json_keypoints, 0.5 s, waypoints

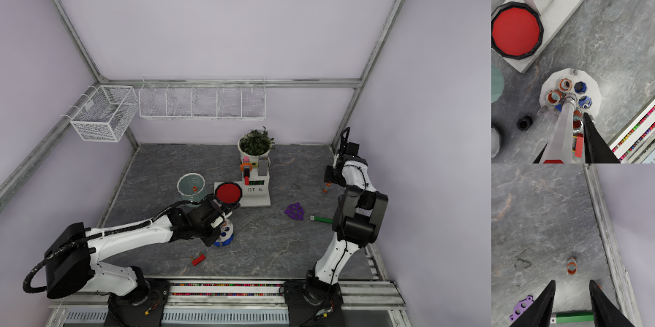R 425 -455 116, 42 -11 -90, -27 -96 -1, 48. L 192 47 95, 29 -31 -90, -74 -67 -1, 19. Camera -132 -64 886, 64 0 -77, 0 -100 0
{"right": {"points": [375.1, -441.8, 224.3, 434.2, -422.3, 116.2, 416.0, -487.8, 115.8]}, "left": {"points": [157.4, 84.2, 203.0, 177.6, 33.3, 94.4, 206.8, 59.7, 94.6]}}

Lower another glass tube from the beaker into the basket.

{"right": {"points": [375.2, -441.8, 224.0, 434.2, -422.4, 115.9, 416.0, -487.6, 115.5]}, "left": {"points": [160.2, 84.4, 199.3, 186.3, 40.0, 90.5, 201.1, 53.4, 90.4]}}
